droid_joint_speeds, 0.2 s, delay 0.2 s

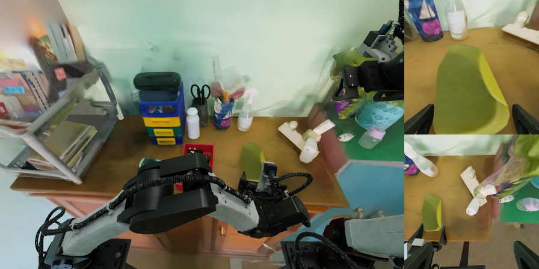R joints -14 77 98 -83 -5 -11, 276 -362 319, 47 -2 -88, -3 -100 0, 94. L joints -81 143 89 7 -66 -42, 230 -181 25, 95 -13 -29, -15 -99 -4, 94. Camera -90 1 564, 70 2 -72, 2 -100 -1

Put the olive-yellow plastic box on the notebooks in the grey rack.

[0.00, 0.00, 0.00, 0.00, 0.00, 0.00, 0.00, 0.00, 0.00, 0.00, 0.00, 0.00, 0.00, 0.56]
